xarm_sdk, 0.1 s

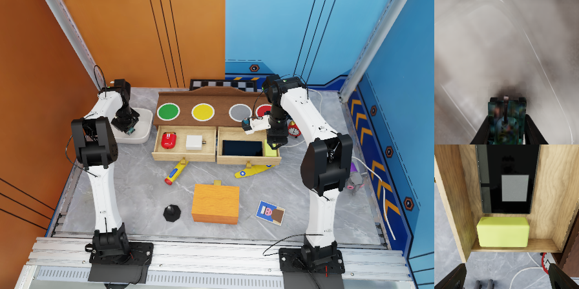R 386 -194 145, 0 -3 -100, 100 2 0, 85. L 496 396 25, 11 19 -98, 84 -54 -1, 34. Camera -134 -26 905, 54 4 -84, 4 -100 -2
right.set_servo_cartesian([385.9, -194.0, 144.6, 179.8, 1.5, 91.0])
right.set_gripper_position(763)
left.set_servo_cartesian([495.8, 396.1, 24.9, -179.4, -12.7, 57.2])
left.set_gripper_position(309)

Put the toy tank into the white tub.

right.set_servo_cartesian([385.8, -193.8, 144.6, 179.9, 1.5, 91.0])
right.set_gripper_position(753)
left.set_servo_cartesian([495.8, 395.4, 14.2, -179.3, -12.4, 57.1])
left.set_gripper_position(0)
